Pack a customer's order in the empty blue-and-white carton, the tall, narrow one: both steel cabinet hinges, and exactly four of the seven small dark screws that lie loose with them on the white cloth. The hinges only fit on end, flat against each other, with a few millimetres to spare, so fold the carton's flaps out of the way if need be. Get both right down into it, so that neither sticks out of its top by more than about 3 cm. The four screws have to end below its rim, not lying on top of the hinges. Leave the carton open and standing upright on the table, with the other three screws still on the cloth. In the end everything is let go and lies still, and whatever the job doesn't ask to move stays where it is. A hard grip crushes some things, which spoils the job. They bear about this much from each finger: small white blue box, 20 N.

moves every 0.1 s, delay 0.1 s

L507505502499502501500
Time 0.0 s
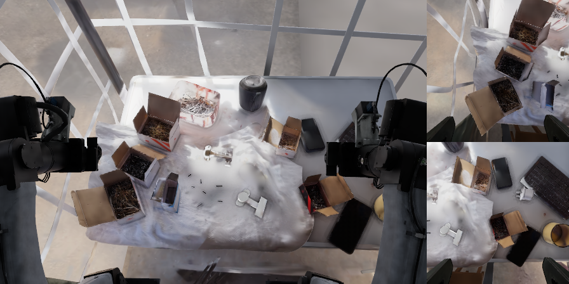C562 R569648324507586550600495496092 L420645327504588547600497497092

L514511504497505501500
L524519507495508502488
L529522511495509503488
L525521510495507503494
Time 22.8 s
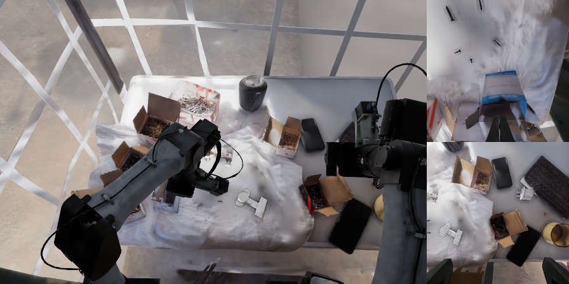C562 R569648324507587550600495496092 L473691321483599495479492403003

L480490496505493503500
L481490497505494502500
L481491496505494502500
L482491497505494502500
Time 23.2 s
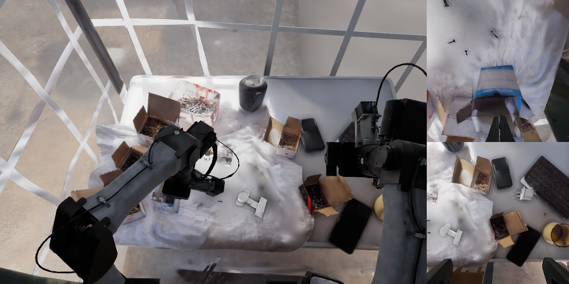C562 R569648324507587550600495496092 L470691320481598495484492402003

L486490498505496502500
L488491499504497501500
L489491499504497501500
L489491499504497501500
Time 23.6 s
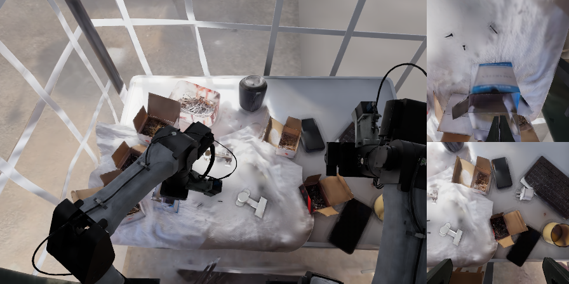C562 R569648324507587550600495496092 L468691319481598495486493401003

L490491499504498501500
L492493500504498500500
L495496500
L497499500
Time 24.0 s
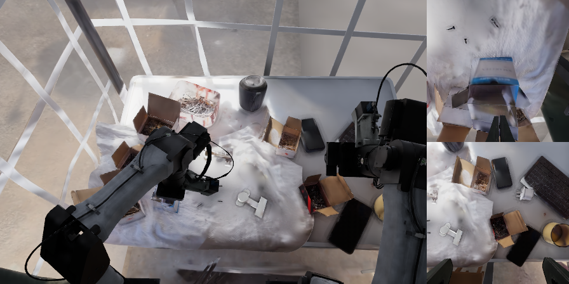C562 R569648324507587550600495496092 L466689319481598498488496401003

hold
hold
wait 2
L497511500500500500490
L494520499
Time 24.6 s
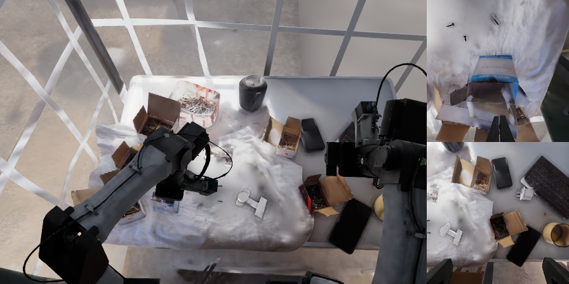C562 R569648324507587550600495496092 L465689319480598498489496401003

L495518500
L497516500
L499516502
L499517501
